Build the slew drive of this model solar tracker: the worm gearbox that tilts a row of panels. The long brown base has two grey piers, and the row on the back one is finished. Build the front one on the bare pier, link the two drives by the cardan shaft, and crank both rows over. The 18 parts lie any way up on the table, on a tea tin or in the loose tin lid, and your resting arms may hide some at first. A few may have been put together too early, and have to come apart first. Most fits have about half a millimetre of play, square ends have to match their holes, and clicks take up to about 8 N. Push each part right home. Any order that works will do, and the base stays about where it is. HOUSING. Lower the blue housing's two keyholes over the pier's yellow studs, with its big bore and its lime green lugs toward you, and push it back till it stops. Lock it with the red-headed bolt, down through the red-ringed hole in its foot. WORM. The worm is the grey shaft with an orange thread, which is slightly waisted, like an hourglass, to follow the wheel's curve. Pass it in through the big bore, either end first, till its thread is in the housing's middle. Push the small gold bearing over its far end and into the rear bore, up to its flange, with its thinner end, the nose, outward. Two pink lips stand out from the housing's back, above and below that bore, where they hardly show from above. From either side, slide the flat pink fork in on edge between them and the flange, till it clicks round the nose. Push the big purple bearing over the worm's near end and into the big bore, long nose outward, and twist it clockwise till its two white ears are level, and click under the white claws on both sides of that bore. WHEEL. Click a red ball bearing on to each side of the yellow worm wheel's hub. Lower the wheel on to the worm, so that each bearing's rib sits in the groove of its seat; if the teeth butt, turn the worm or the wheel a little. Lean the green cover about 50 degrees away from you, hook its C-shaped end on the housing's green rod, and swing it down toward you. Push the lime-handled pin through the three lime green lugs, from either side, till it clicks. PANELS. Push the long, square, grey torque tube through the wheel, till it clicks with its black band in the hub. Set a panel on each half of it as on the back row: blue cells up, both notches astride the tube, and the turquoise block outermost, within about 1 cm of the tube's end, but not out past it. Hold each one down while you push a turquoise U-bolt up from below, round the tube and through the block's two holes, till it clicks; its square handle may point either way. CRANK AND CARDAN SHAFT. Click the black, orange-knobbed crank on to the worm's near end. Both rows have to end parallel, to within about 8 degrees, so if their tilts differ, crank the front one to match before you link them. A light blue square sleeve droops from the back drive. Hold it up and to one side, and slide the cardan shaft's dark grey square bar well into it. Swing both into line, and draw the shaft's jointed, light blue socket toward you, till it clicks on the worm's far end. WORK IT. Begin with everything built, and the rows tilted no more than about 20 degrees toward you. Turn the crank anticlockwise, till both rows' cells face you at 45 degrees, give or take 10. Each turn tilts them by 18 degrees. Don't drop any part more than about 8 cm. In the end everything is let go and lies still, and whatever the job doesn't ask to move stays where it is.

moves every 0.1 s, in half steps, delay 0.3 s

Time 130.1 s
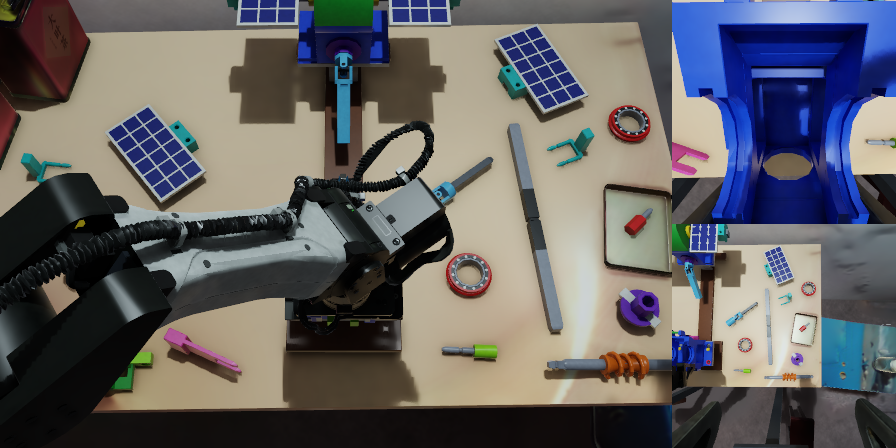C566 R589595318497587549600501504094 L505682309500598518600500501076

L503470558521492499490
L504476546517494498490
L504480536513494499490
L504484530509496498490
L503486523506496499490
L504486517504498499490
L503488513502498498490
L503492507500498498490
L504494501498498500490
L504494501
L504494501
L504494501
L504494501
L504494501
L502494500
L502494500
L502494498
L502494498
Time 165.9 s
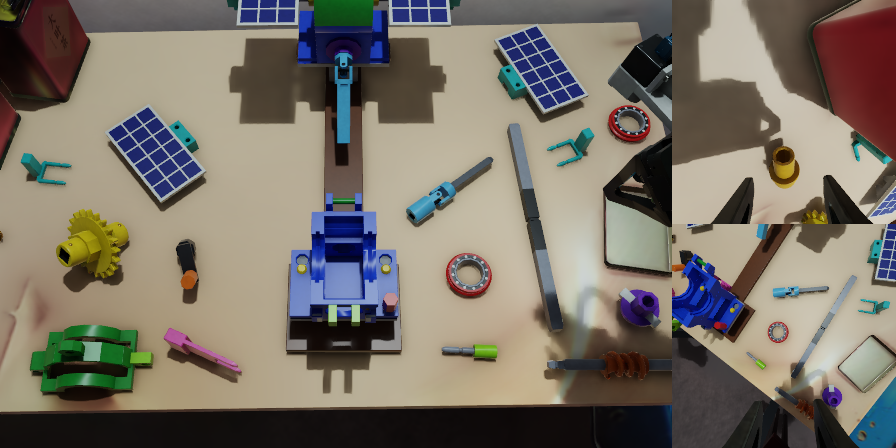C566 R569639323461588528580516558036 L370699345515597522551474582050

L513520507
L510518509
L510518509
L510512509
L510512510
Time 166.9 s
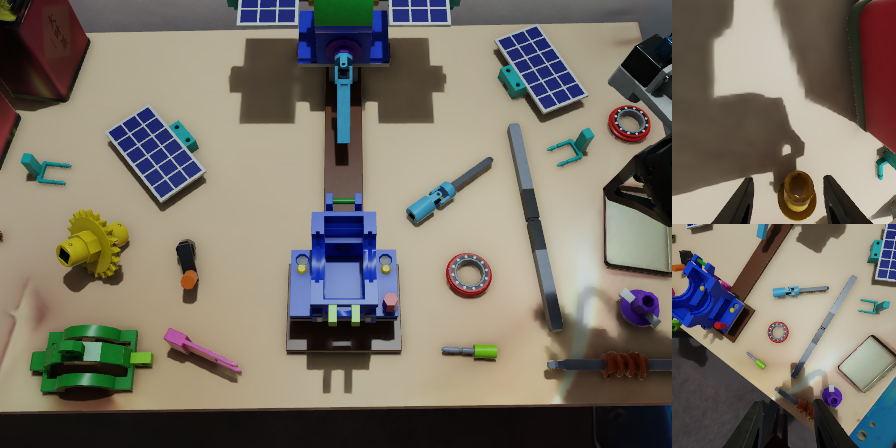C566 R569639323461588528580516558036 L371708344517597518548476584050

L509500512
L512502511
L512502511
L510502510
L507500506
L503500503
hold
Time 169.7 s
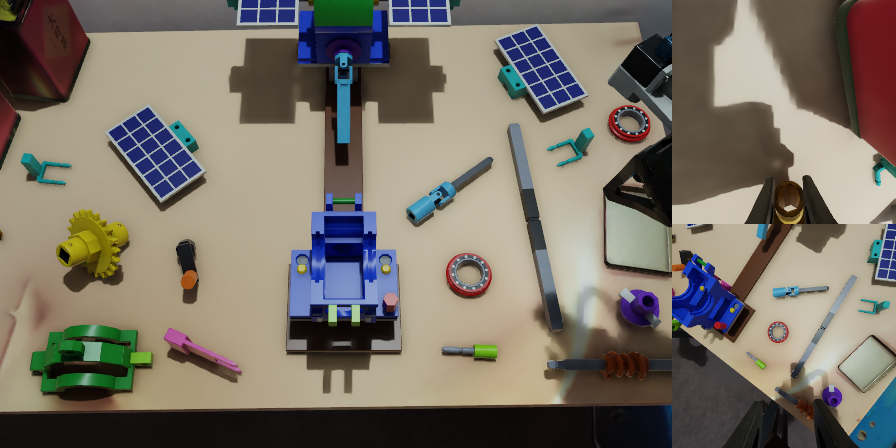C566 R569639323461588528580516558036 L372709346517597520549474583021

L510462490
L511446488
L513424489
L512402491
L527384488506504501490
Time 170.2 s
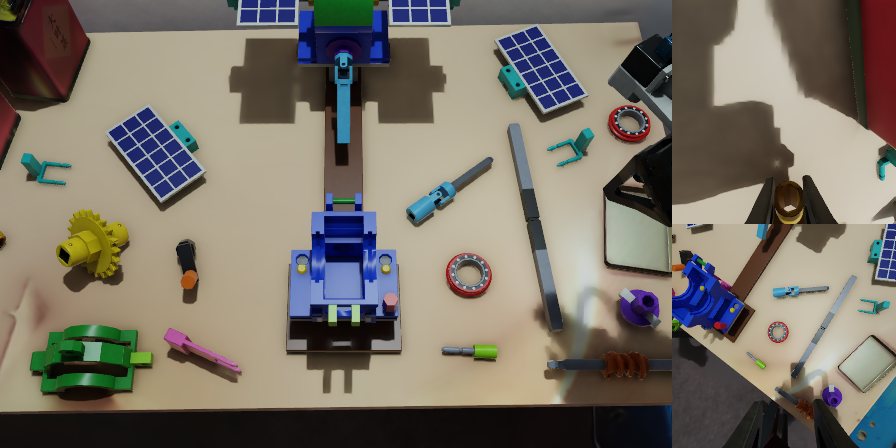C566 R569639323461588528580516558036 L375709343518597519549475584021

L543380481507510497490
L568384470508516492490
L586388462509522488490
L591408471509528486490
L587424485512532484490
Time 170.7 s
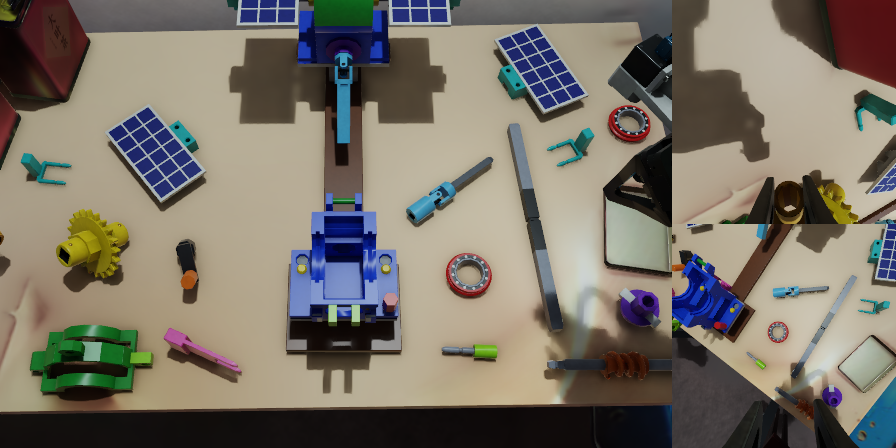C566 R569639323461588528580516558036 L382694338520596519551473582021

L579440495512532484490
L584456503513534480490
L587462514513536478490
L572466518512532482490
L572472525513534480490
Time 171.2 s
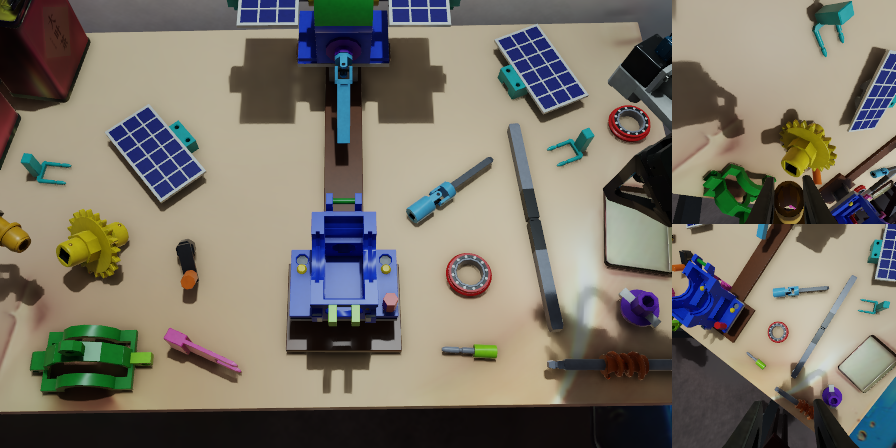C566 R569639323461588528580516558036 L399682333532593519560465572021

L573478531513534478490
L564482535513530480490
L569488540513530480490
L575490540511530478490
L579490540511530478490
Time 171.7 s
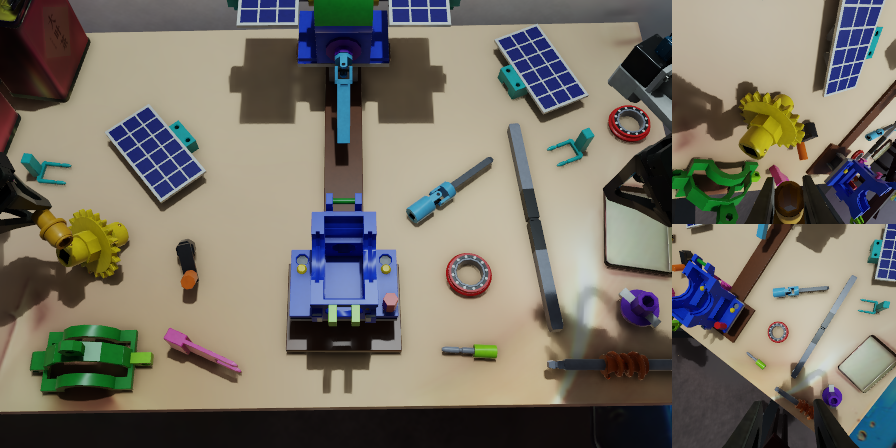C566 R569639323461588528580516558036 L415680336546587517568454556021

L583486541511530478490
L583484539509528477490
L585482540509528477490
L561484530506520481490
L562484524504520480490
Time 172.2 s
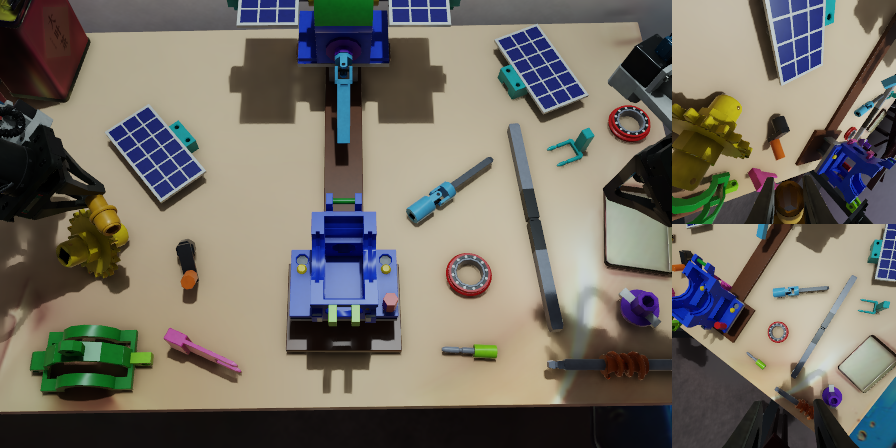C566 R569639323461588528580516558036 L431680341558581511572443541021

L568484524504520480490
L582482529505522479490
L567482521504518482490
L567482519504518482490
L569482520502518482490
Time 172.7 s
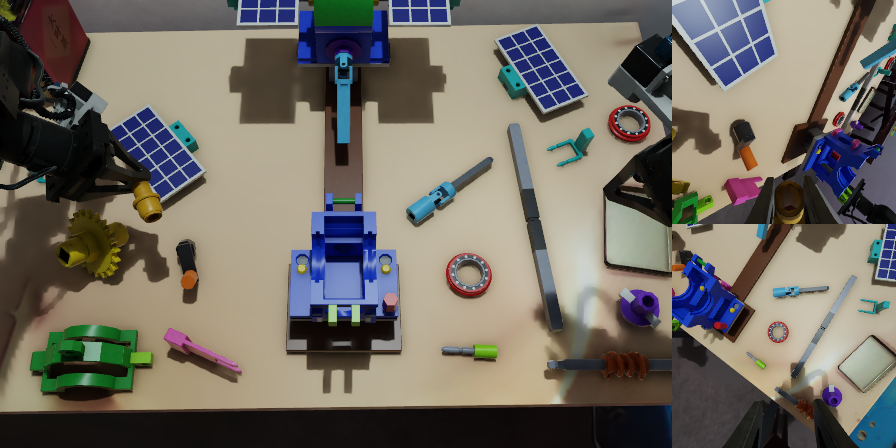C566 R569639323461588528580516558036 L445679346566575505570435529021

L581482522502520480490
L566484517502516482490
L569484514502516482490
L570486516500516482490
L583488521502520480490
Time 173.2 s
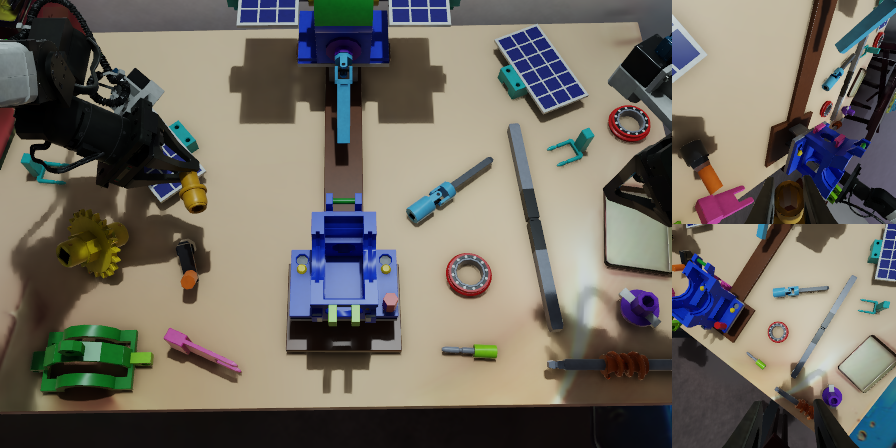C566 R569639323461588528580516558036 L460678348573569498568429519021

L566488515502516484490
L569492512500516484490
L571494514498514483490
L579500522498516481490
L588506518498518481490
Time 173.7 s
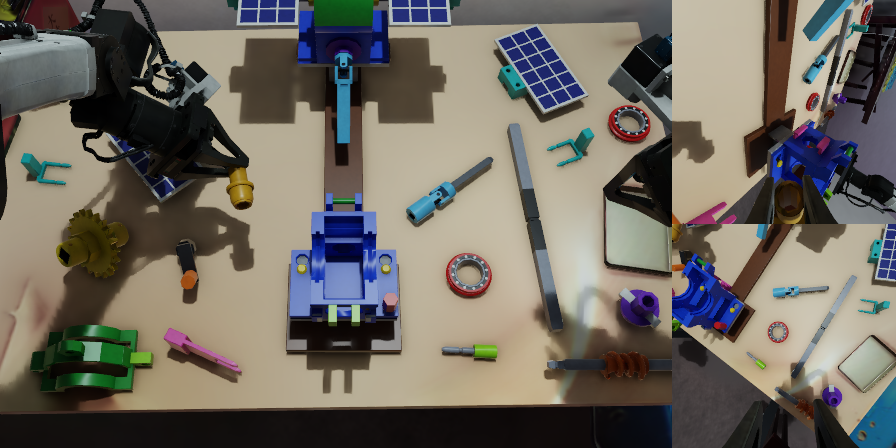C566 R569639323461588528580516558036 L475678349577563490564424511021

L591512516496518481490
L565508513496512483490
L557510511495510485490
L554512508493508486490
L542508512497506487490
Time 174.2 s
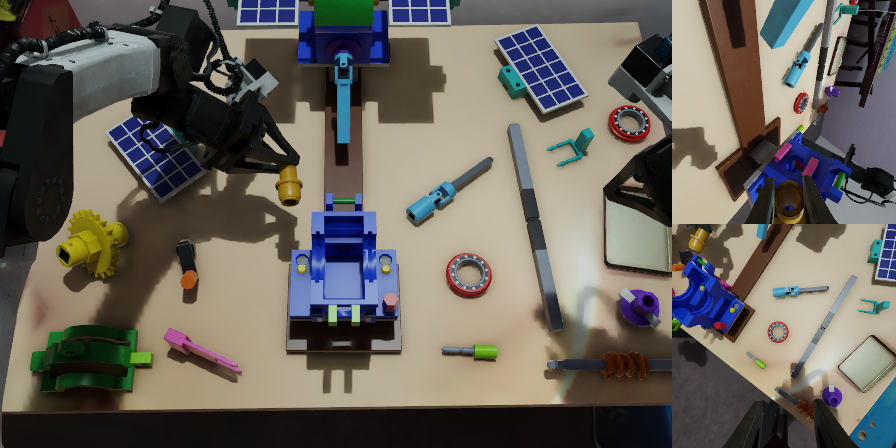C566 R569639323461588528580516558036 L491682352580557482559419503021

L545510500494508488490
L541508493494506488490
L535506498496506489490
L530504494496504489490
L527502498500504490490
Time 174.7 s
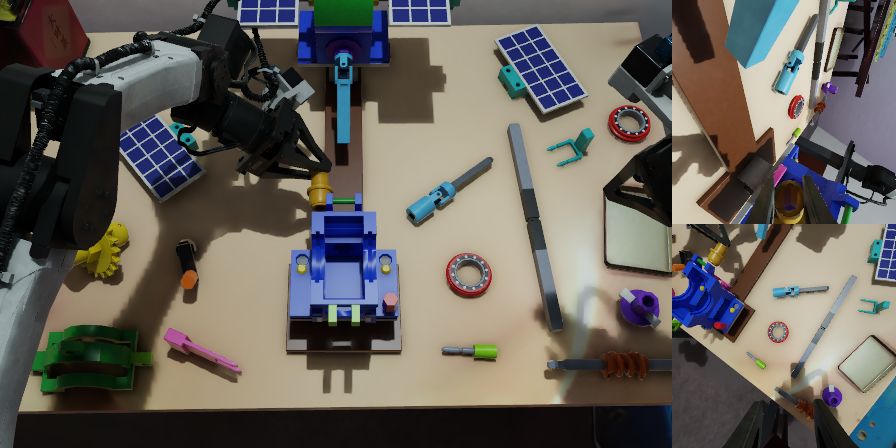C566 R569639323461588528580516558036 L500687352581553476555416501021

L522500501500502490490
L518500500502502490490
L515502497500502490490
L511504496500502492490
L508502492500500492490
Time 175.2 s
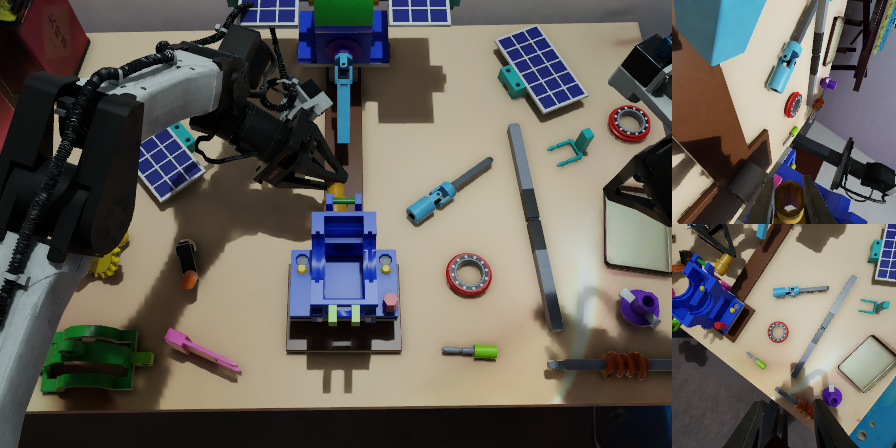C566 R569639323461588528580516558036 L505688349582551472553415501021

L507502489499500494490
L506498491499500494490
L509480506504500491490
L508480508508502494490
L506480508507502495490
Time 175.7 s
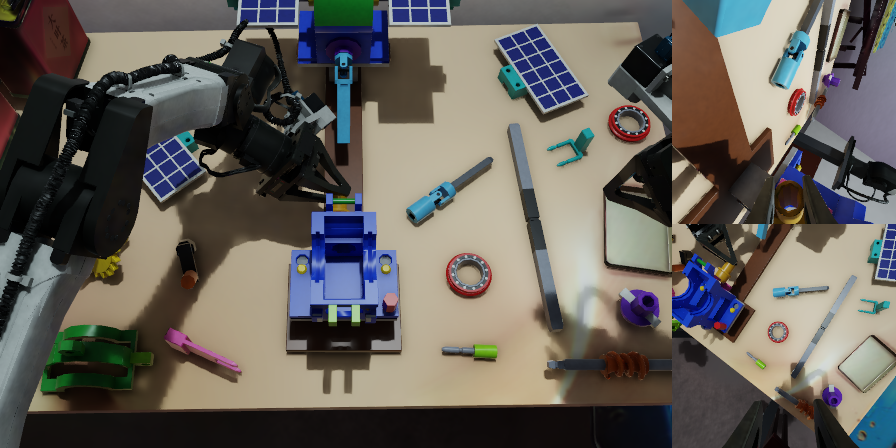C566 R569639323461588528580516558036 L505691346582549471552415503021

L506480510507502497490
L506480510507502497490
L506480508507502497490
L506480508507502497490
L506480508507502497490
L504482509507502497490
L502484511505500497490
L499484512
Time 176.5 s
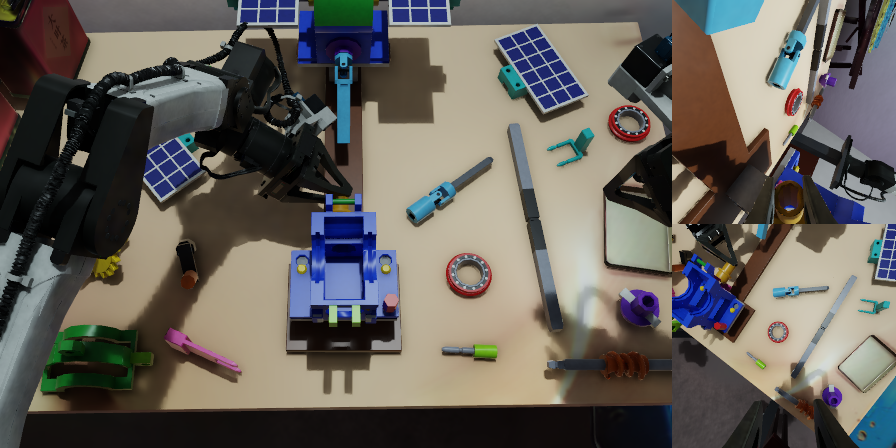C566 R569639323461588528580516558036 L506691346583548471551414503021

L499486512
L498488510
L498492508
L497496503
hold
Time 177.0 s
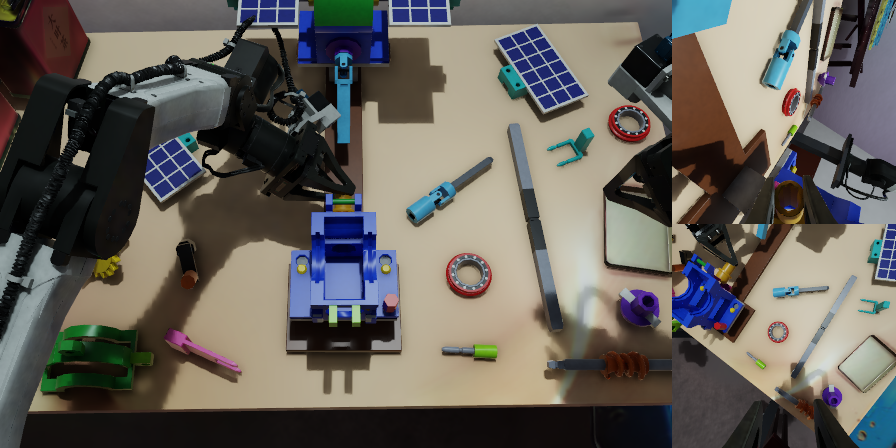C566 R569639323461588528580516558036 L507690346583548471550413501021

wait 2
L499502494
L500504490498502502490
L500504482
L498504475
L496506474
L497510477
L499510479
L501508480
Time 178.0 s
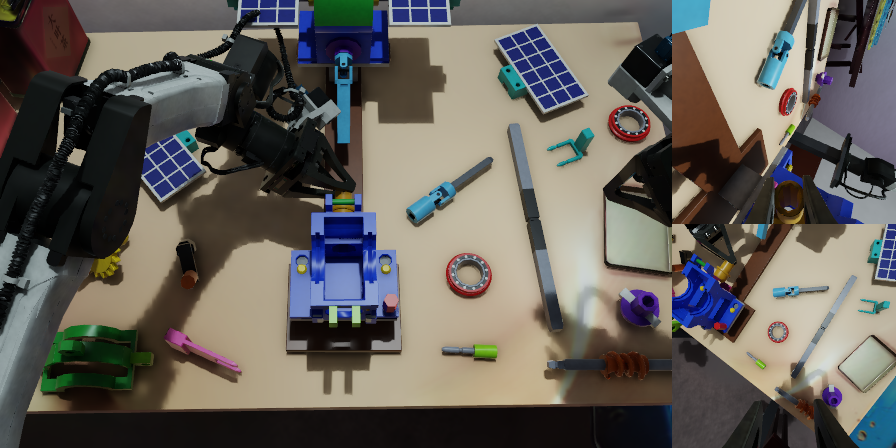C566 R569639323461588528580516558036 L507688346583548472550413500021

L500508482
L502506484
L502506484
L502506484
L502506484
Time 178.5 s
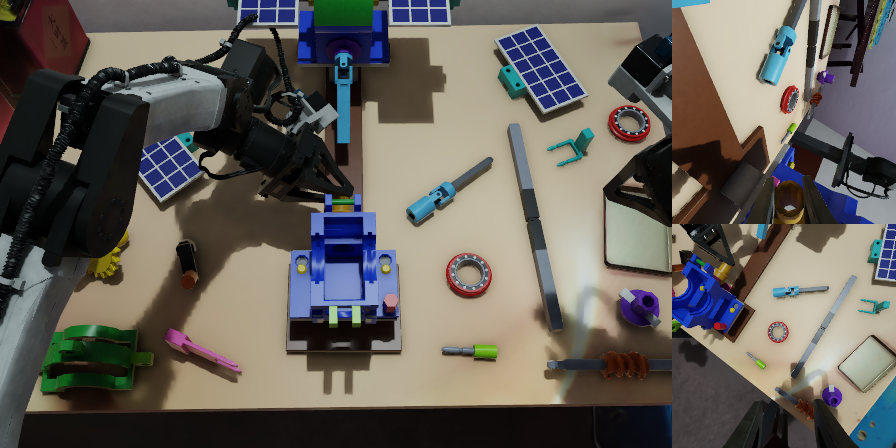C566 R569639323461588528580516558036 L506689345583548472550413499021

L503506486
L504504491
L502504490
L502506490
L502506490
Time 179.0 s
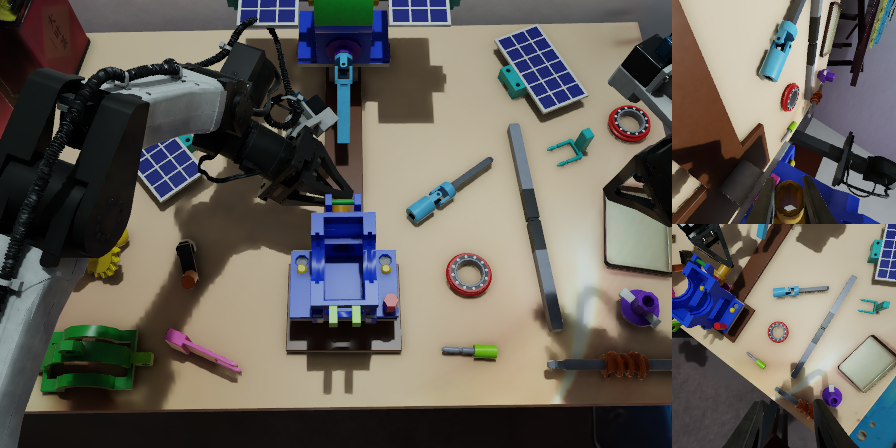C566 R569639323461588528580516558036 L506689344583548472550413500021

L500506490
L501506488
L501506488
L501506486
L502506484
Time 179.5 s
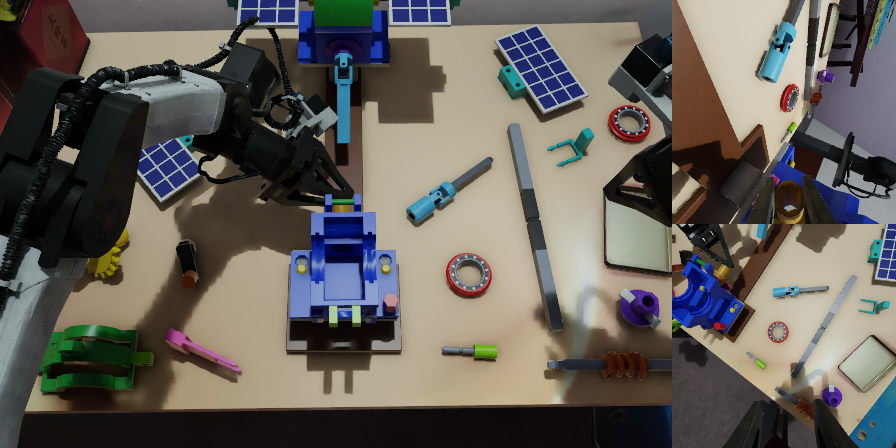C566 R569639323461588528580516558036 L506689344583548472550413499021

L501506480
L501506478
L501508476493500503490
L501508476491500502490
L501510476491502504490
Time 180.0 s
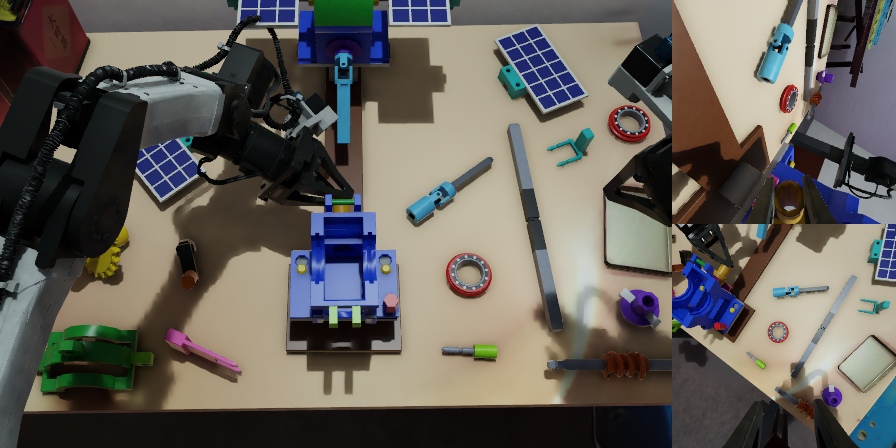C566 R569639323461588528580516558036 L506688344584548473549413498021

L501510476489502504490
L501510476489502504490
L501510476489502504490
L501510476489502504490
L501510476489502504490
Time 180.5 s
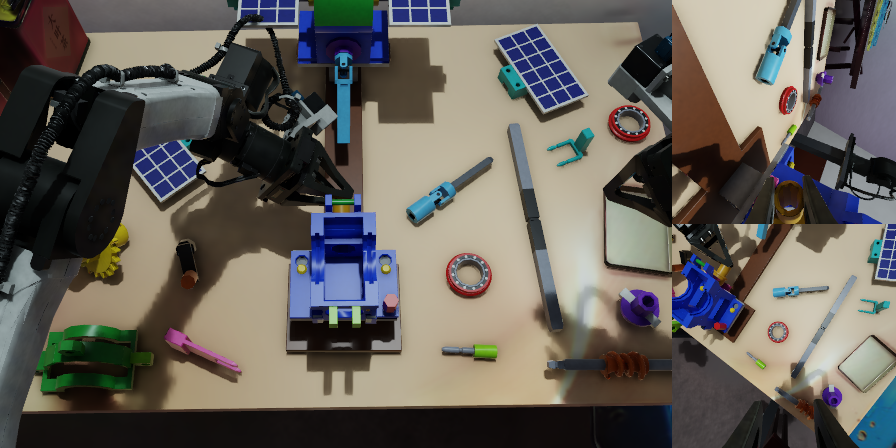C566 R569639323461588528580516558036 L506688344584548475549413497021

L501510476489502504490
L501510478489502504490
L501510478489502504490
L501510476489504504490
L501508478489502502490
L501508478489502502490
L501510478489502504490
L501510478489502504490
L500508482489502502490
L499508485491504502490
L500508492491504502490
L500508498489504502490
L500508502489502502490
L501508506490502498490
L500506510491500496490
L500506510493500494490
L500506510495500493490
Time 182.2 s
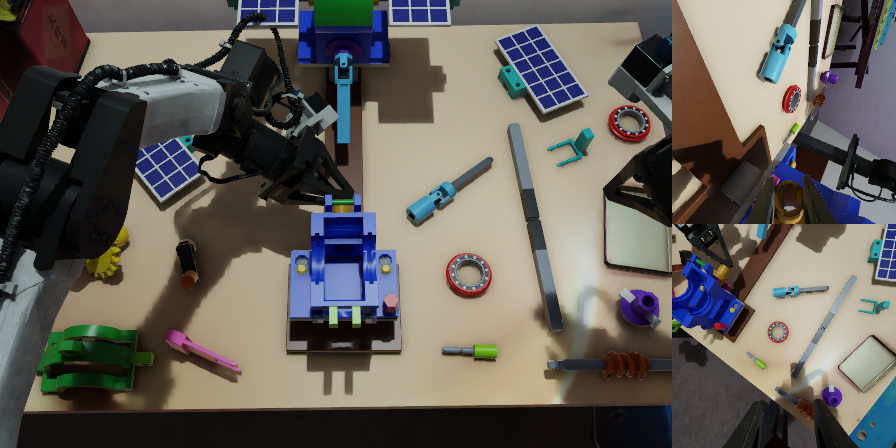C566 R569639323461588528580516558036 L506688344582551473552415497021

L500504510497500493490
L500504510497500493490
L500506510497500493490
L500504510497500493490
L500504510498500491490
L500504510499498494490
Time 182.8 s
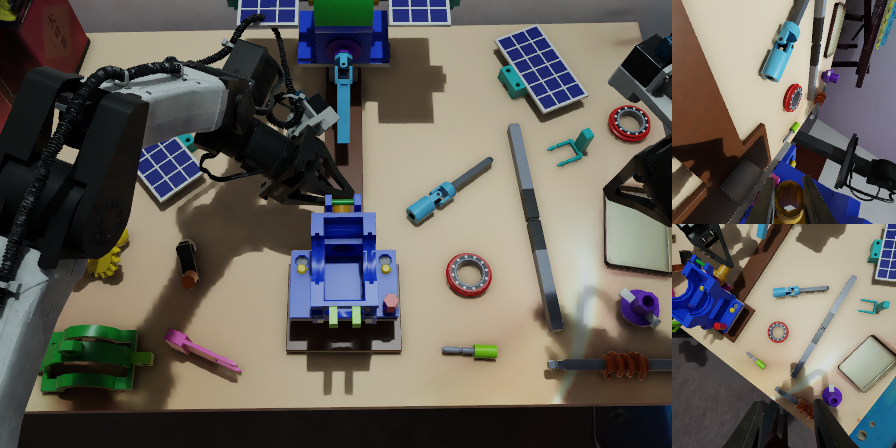C566 R569639323461588528580516558036 L506688343581551472553415499021

L497502512
L495502511
L495502511
L495502511
L498502510
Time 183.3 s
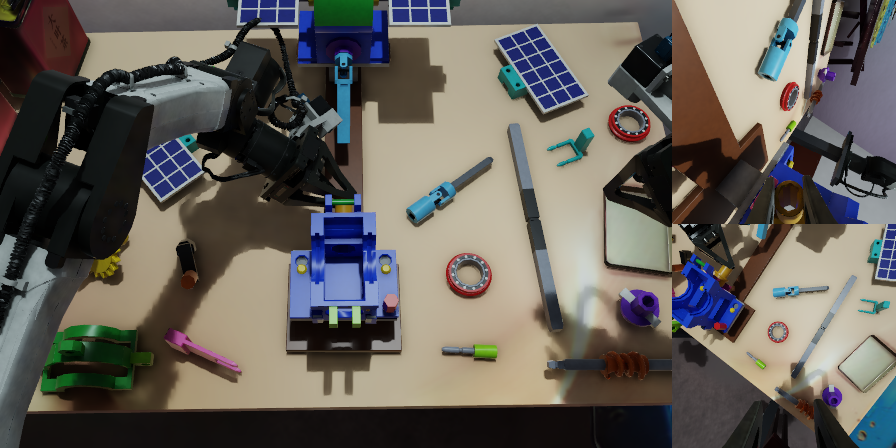C566 R569639323461588528580516558036 L507689343582548470551414501021

L498502508
L498502508
L499502506
L499502506
L499502506
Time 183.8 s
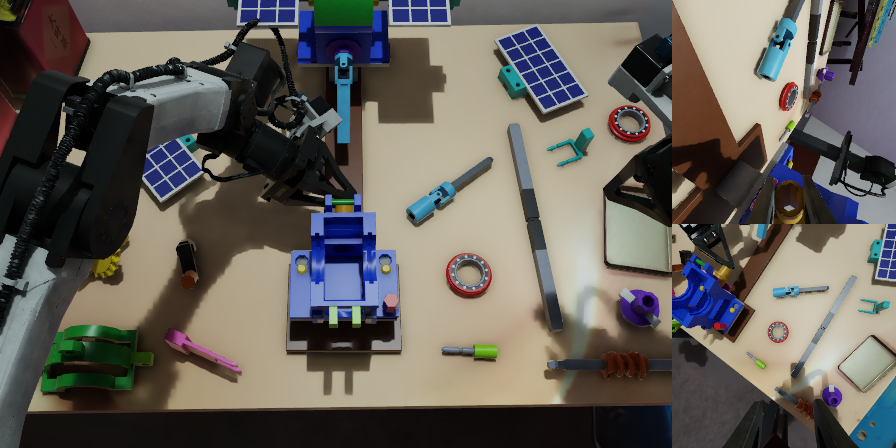C566 R569639323461588528580516558036 L507689343583547470550413501021

L499502504
L499502504
L499502504
L497502503
hold
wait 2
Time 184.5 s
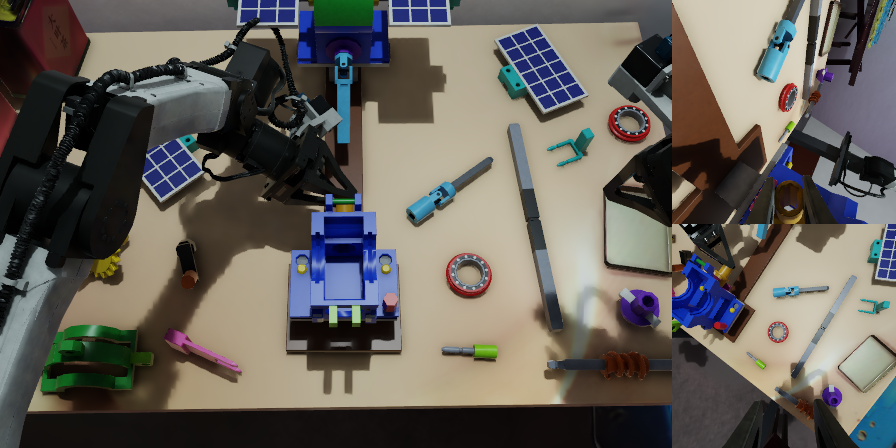C566 R569639323461588528580516558036 L507689344583548470550413501021

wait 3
L498502500
L498502500504498501490
L498502498
L499502494502496500490
L499496494502496500490
L502490498506496501490
L503488497507498504490
L503488497507498504490
L503488497505500503490
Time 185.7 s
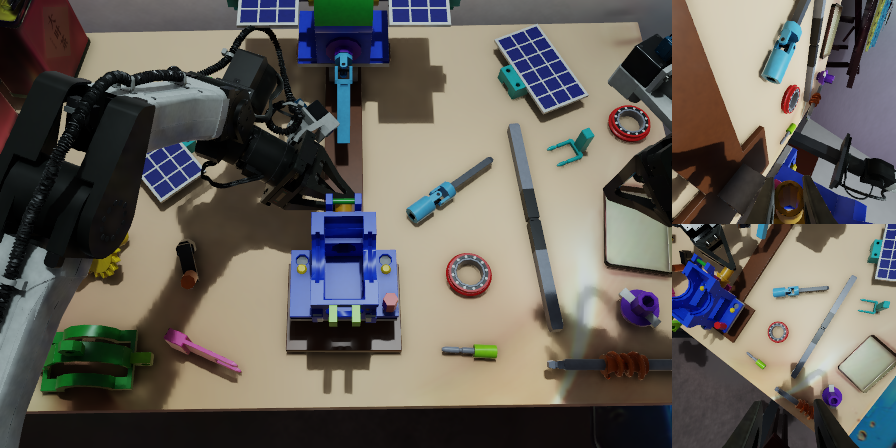C566 R569639323461588528580516558036 L507691343584546472549413503021

L503488495505500505490
L503488495505502505490
L501490496505500505490
L501490496
L503490497
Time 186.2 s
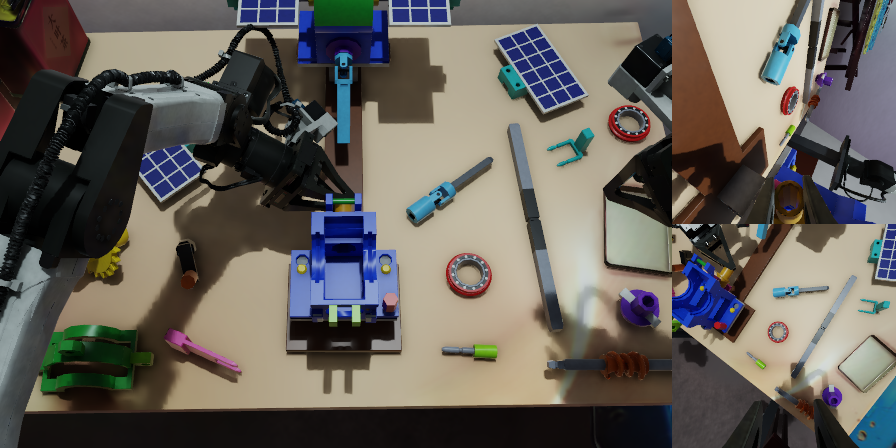C566 R569639323461588528580516558036 L507691343585546474549413503021

L505492497
L505496495
L505494495
L505496495
L503496497
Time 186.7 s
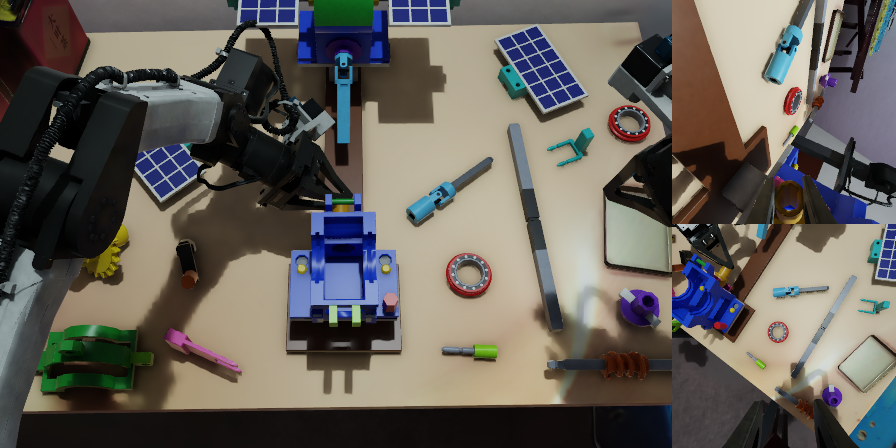C566 R569639323461588528580516558036 L506690343583549475551414501021

L500496498
L500496498
L500496498
L501498496
L501498494
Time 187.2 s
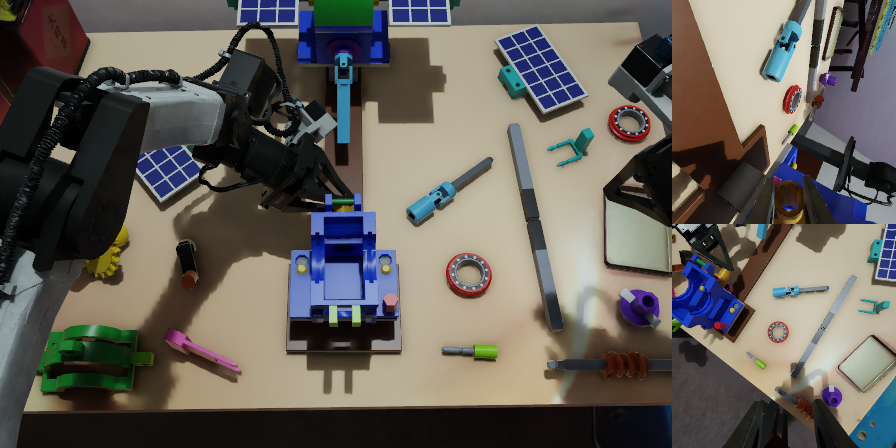C566 R569639323461588528580516558036 L507690342583549475551414501021

L500498490
L501500488
L500500490
L499500496
hold
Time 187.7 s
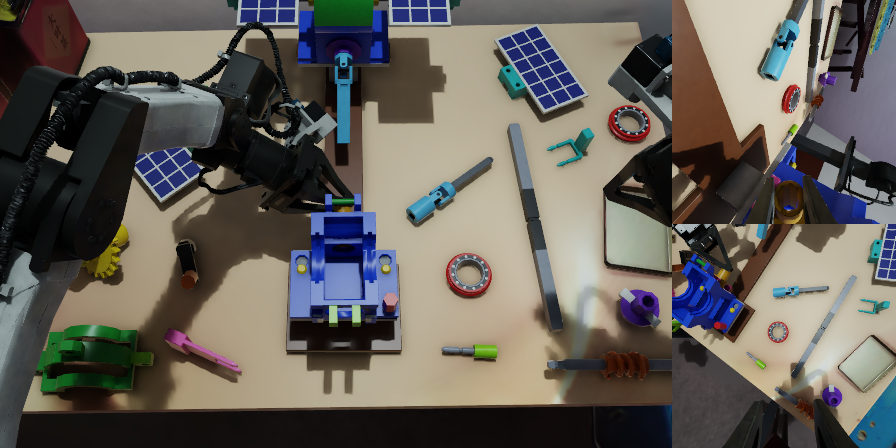C566 R569639323461588528580516558036 L507689341583549475551414500021

hold
L499500494
L501500488498502498490
L501502480497502497490
L501504476492502498490
L503506470490504498490
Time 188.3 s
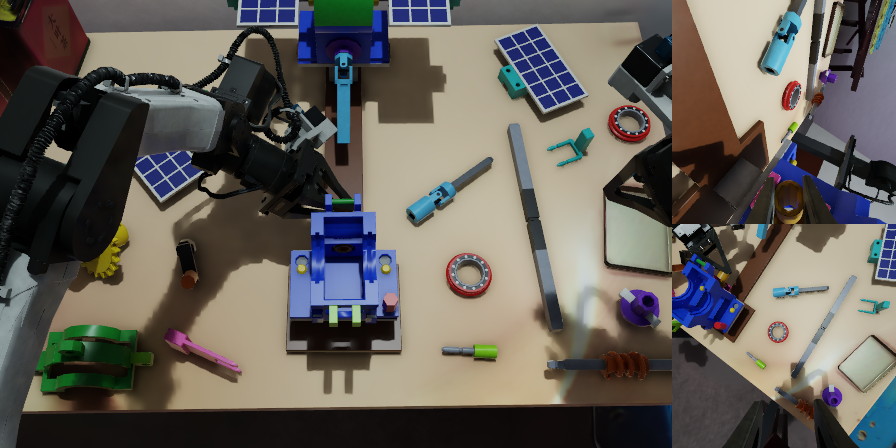C566 R569639323461588528580516558036 L507689340583549475551414501021

L506508466486504499490
L506508466486504499490
L506508466486504499490
L504508466486504499490
L506508466486504499490
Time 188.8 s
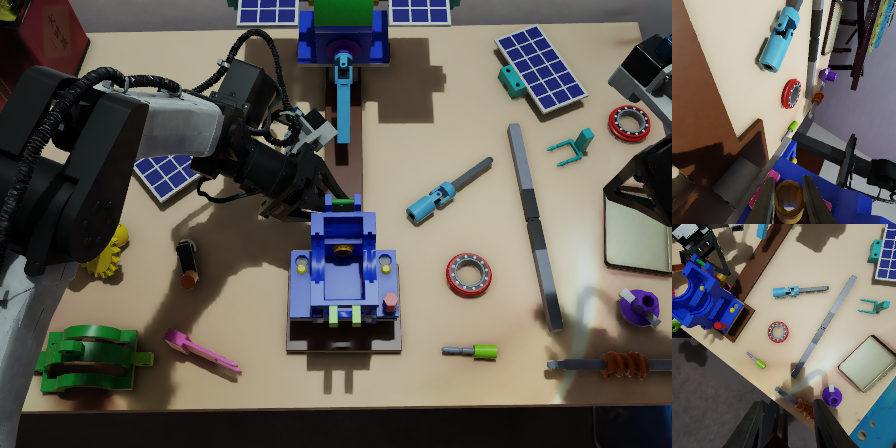C566 R569639323461588528580516558036 L507689339584549475550414500021

L504506474488504499490
L502506482490502500490
L501504488492502500490
L501504488494502501490
L499502494
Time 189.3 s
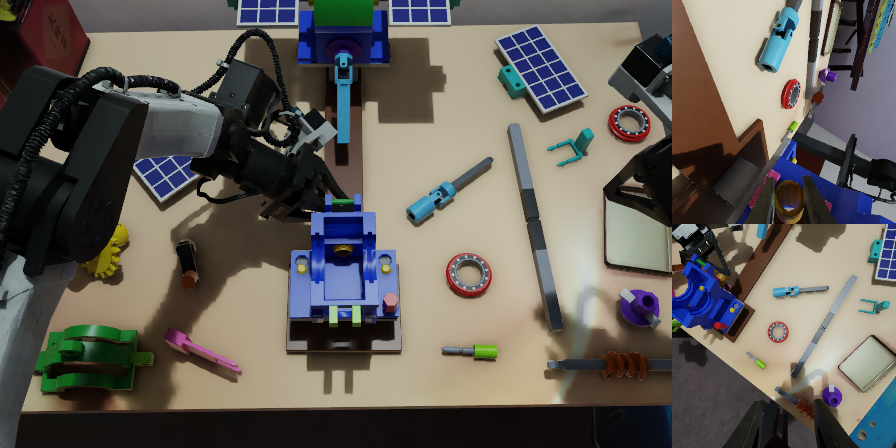C566 R569639323461588528580516558036 L507689339584549475550414500021

L498500500496500499490
L499500504498500500490
L500500502
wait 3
L498500502500500500514
L497500503500500500512
L497500503500500498510
L498500508
L491496514507498497500
L484492517506498499500
L475486519506498499500
L469482520506500499500
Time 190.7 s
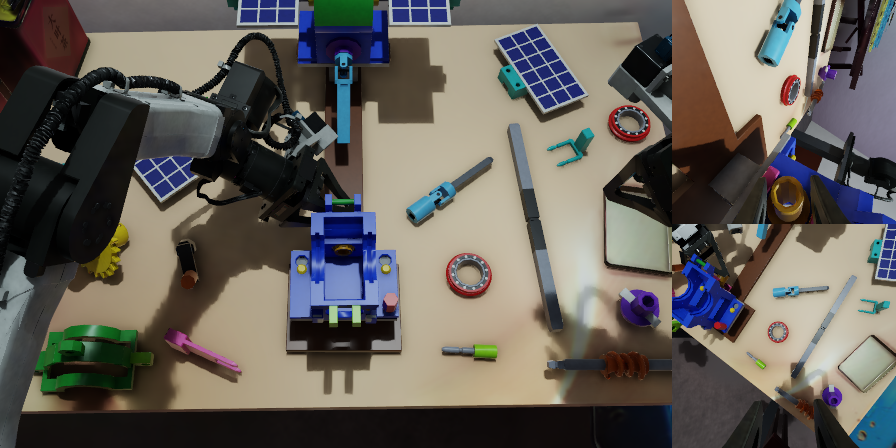C566 R569639323461588528580516558036 L507689337584548474551414502032

L455472527507498497500
L448462531509498498500
L444456528517502498500
L446450523527508498500
L451448516535512500500
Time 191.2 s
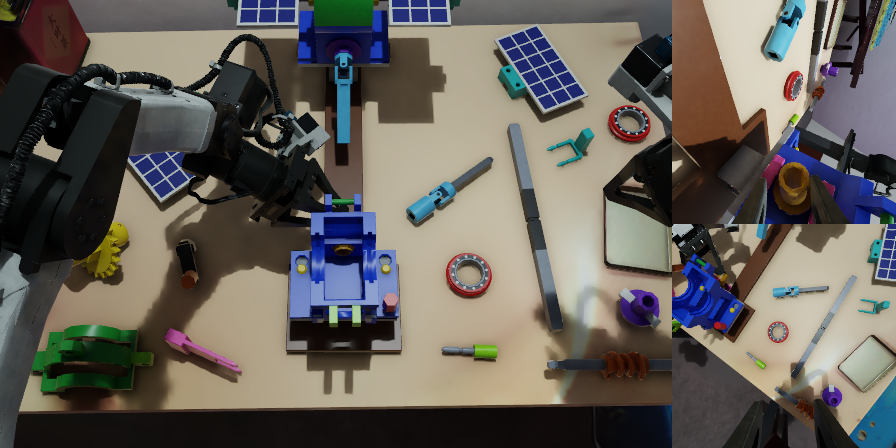C566 R569639323461588528580516558036 L503689337583549473551414503032

L455454508541516501500
L451464499542518505500
L445478490541518507500
L440484484543520510500
L436484485546522513500
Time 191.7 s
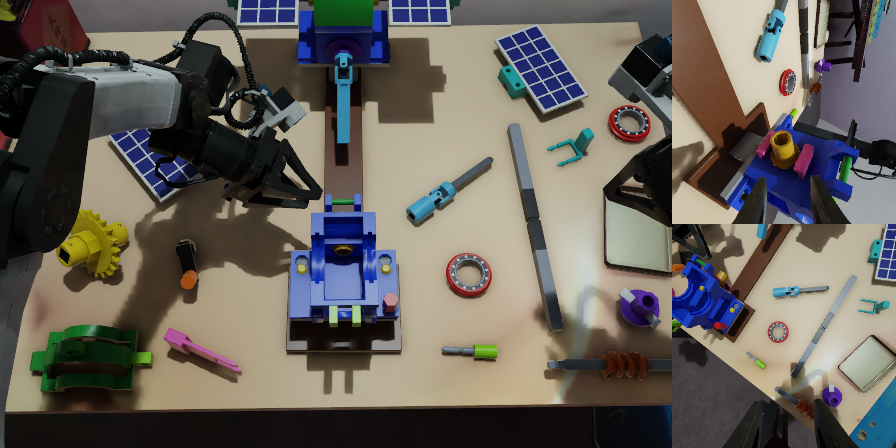C566 R569639323461588528580516558036 L495681340583549475548413488032

L434480485550526513500
L434478483553528512500
L431478478550532513500
L430482476548532513500
L430482472548534515500
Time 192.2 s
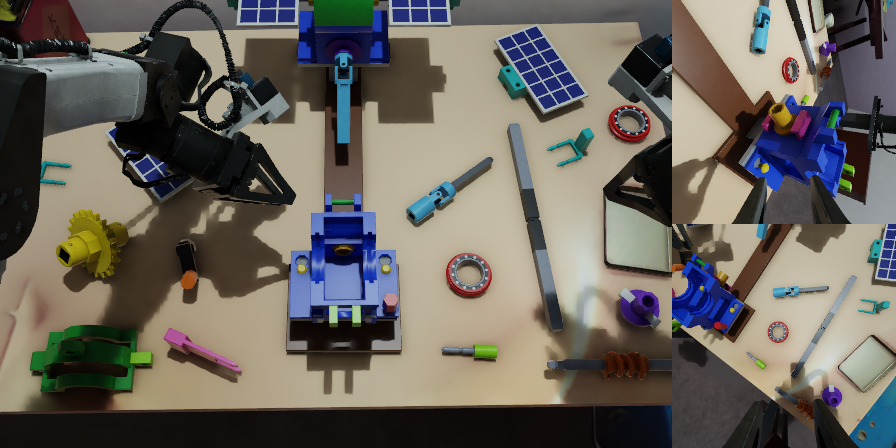C566 R569639323461588528580516558036 L487675337580556478546420461032

L429484468546536515500
L430484464546538515500
L431484462544540514500
L430490457542540516500
L430496457540540515500
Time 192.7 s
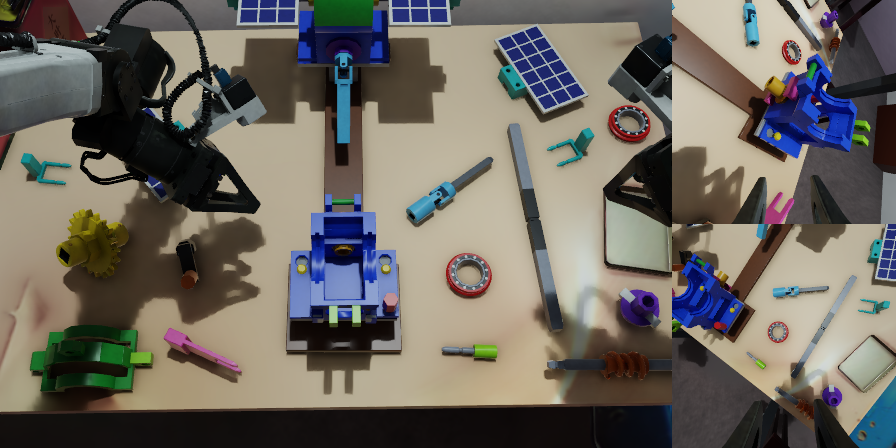C566 R569639323461588528580516558036 L478669332574565481537437431032

L431508454537542517500
L431516454537544517500
L431530452535546516500
L431538452535546516500
L433550454534546514500
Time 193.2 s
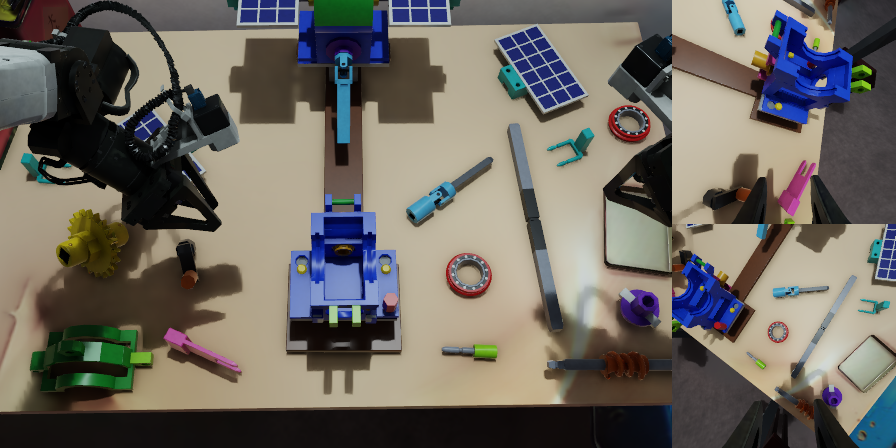C566 R569639323461588528580516558036 L468666325567572482520459411032

L434560456536548514500
L436572465536548512500
L440580468536546512500
L450566478530536511500
L454574477526534510500
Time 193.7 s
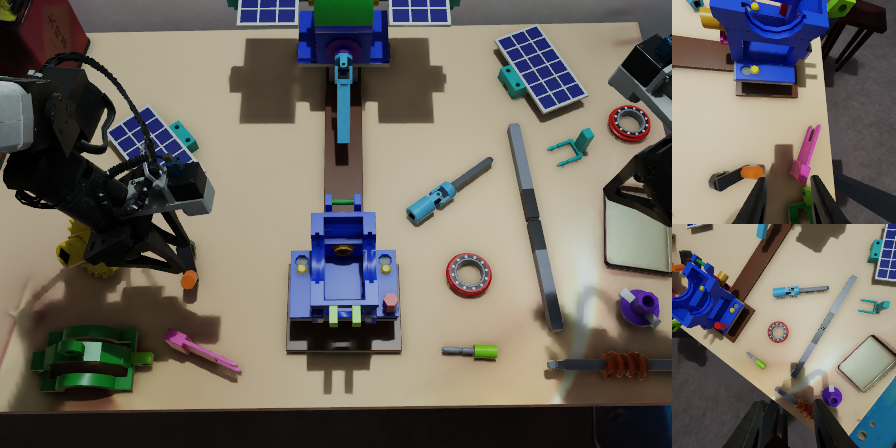C566 R569639323461588528580516558036 L459673315559578478496476403032

L456576476522530511500
L458580470518528510500
L462574471512522511500
L465566474508518510500
L468558476506516510500
